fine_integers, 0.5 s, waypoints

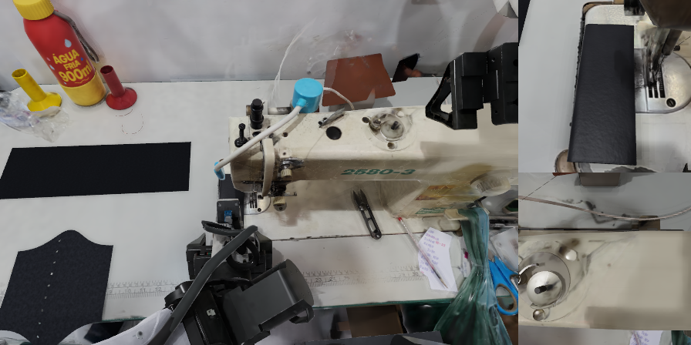R 269 -259 307, 47 -2 -88, 0 -100 2, 92. L 216 22 47, 79 1 -61, 1 -100 -1, 82. Camera 65 0 552, 48 -6 -88, -6 -100 4
26901,-25930,30697,30265,20,7622,9180,21577,2215,4746,-28044,25,-13804,8150

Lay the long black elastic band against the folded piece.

26915,-25932,30715,30259,17,7636,9180,21740,4710,5246,-28742,1989,-13593,4073
